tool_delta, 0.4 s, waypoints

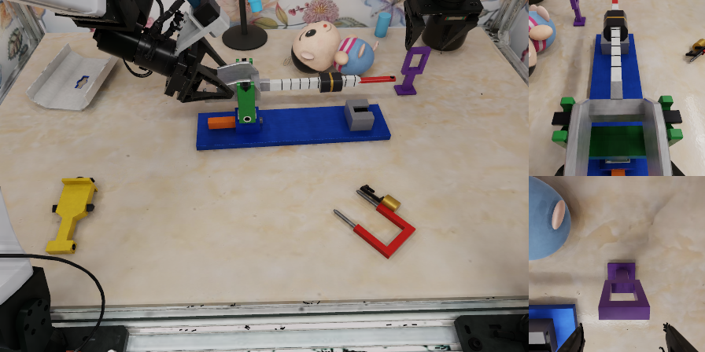R 295 360 614, -1 98 18, 100 0 5, 60. L -68 366 503, 86 51 6, 6 0 -100, 56. Camera 481, 0 77 63, 100 1 0

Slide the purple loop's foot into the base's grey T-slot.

R498500554501499500501 L500500500500500500484
